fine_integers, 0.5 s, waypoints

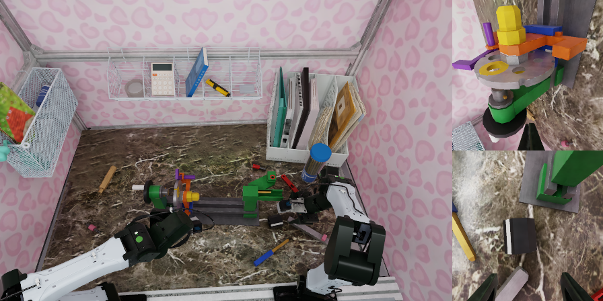R 256 -290 79, 8 53 -84, 99 6 14, 63. L 234 130 176, 72 7 -69, -69 10 -72, 0. Camera -88 -45 979, 57 -3 -82, -5 -100 0
25618,-28971,7891,-18451,-20395,-6759,6303,23432,13000,17559,-16502,17724,-6342,0

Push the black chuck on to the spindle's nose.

24510,-28336,7169,-18165,-20121,-6425,6444,24221,15938,9458,-13721,20308,-4988,0
